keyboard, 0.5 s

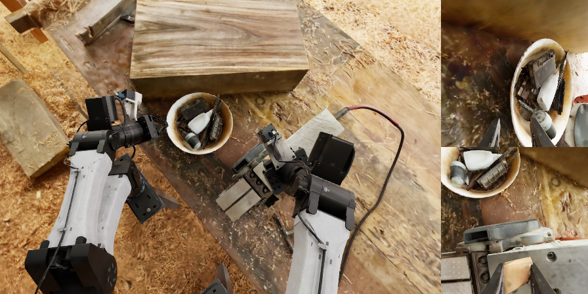R 140 577 148, -23 83 51, 85 -9 53, 29. L -165 669 272, 55 70 47, 78 -63 2, 35. Camera 748, 2 95 30, 100 -2 0

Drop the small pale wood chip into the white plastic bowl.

R> a36 f21 w47 i3 q10 l1 x4 L> f2 s1 k1 x1
